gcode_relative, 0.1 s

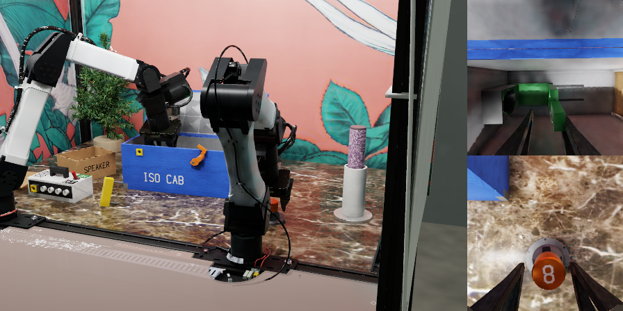R 233 -279 38, 42 4 -91, 11 -99 0, 67. L 376 62 99, 39 2 -92, 6 -100 1, 40. Camera -973 -642 518, 90 34 -27, 35 -94 0

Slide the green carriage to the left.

T1 G91 G1 X0.0 Y0.0 Z0.0 A0.0 B0.0 C0.0 S67.9
T2 G91 G1 X-0.4 Y0.0 Z-0.1 A0.1 B0.0 C0.0 S40.0
